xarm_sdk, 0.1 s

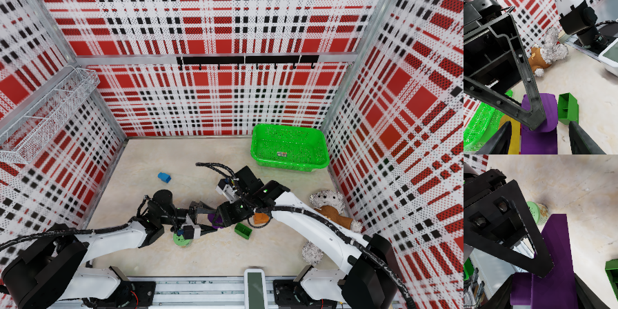R 190 -29 170, -6 66 -75, 46 -65 -61, 55. L 191 -4 158, -6 -99 -15, -72 15 -68, 57. Camera -52 -69 805, 64 0 -77, -1 -100 -1
right.set_servo_cartesian([189.6, -28.5, 170.2, -140.9, -15.2, 23.3])
right.set_gripper_position(503)
left.set_servo_cartesian([191.1, -4.5, 158.2, -102.1, -45.8, -174.8])
left.set_gripper_position(518)

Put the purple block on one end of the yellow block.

right.set_servo_cartesian([189.7, -28.5, 170.4, -140.9, -15.2, 23.3])
right.set_gripper_position(130)
left.set_servo_cartesian([193.1, -5.2, 157.2, -102.1, -45.8, -173.8])
left.set_gripper_position(366)
